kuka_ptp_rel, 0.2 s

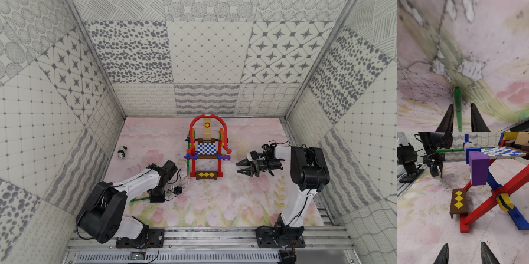R joints -3 113 61 -57 -77 -108, 296 -158 90, -1 97 -22, 100 0 -4, 38. L joints -28 82 40 -56 -14 53, 171 261 27, -1 26 -96, -99 -14 -3, 21. Camera -118 57 881, 64 -1 -77, 0 -100 0

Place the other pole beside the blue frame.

R: PTP_REL {A1 0.08, A2 -0.23, A3 0.06, A4 -0.16, A5 0.40, A6 -0.18}
R: GRIP(39.2)
L: PTP_REL {A1 0.28, A2 0.40, A3 -0.71, A4 1.11, A5 -0.03, A6 0.27}
L: GRIP(20.9)
